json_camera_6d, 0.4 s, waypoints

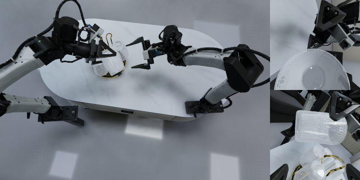R -16 -148 695, -97 26 -4, -23 -92 -32, 93. L -103 -138 652, 89 13 44, 45 -11 -88, 77. Camera 854, -2 -35 -94
{"right": {"position": [-0.016, -0.148, 0.695], "rotation": [0.118, 0.297, -0.948, -0.233, -0.919, -0.317], "gripper": 0.093}, "left": {"position": [-0.103, -0.138, 0.652], "rotation": [0.072, -0.985, 0.155, 0.454, -0.106, -0.884], "gripper": 0.077}}

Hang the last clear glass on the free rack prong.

{"right": {"position": [0.008, -0.120, 0.630], "rotation": [0.258, 0.538, -0.803, -0.086, -0.815, -0.573], "gripper": 0.094}, "left": {"position": [-0.109, -0.145, 0.617], "rotation": [0.026, -0.954, 0.297, 0.349, -0.270, -0.897], "gripper": 0.070}}
